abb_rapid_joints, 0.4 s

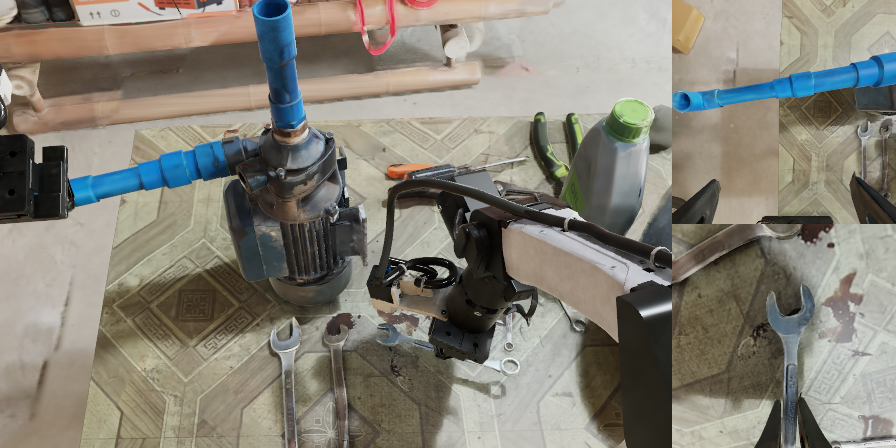R joints 13 85 48 -49 -10 -54, 235 -146 44, 4 19 -98, 92 -38 -3, 11. L joints 13 78 98 -85 7 11, 274 274 296, 43 -2 -90, 1 -100 3, 92. Camera -135 6 774, 61 -4 -79, -6 -100 0
T_ROB_R: MoveAbsJ [12.5,84.7,48.2,-48.9,-10.0,-53.9], vmax, fine, tool0;
T_ROB_R: g_MoveTo 10.9;
T_ROB_L: MoveAbsJ [13.2,78.0,97.7,-85.2,7.2,10.9], vmax, fine, tool0;
T_ROB_L: g_MoveTo 91.8;

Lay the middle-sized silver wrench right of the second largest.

T_ROB_R: MoveAbsJ [12.5,83.1,50.2,-51.0,-9.4,-53.2], vmax, fine, tool0;
T_ROB_R: g_MoveTo 0.0;
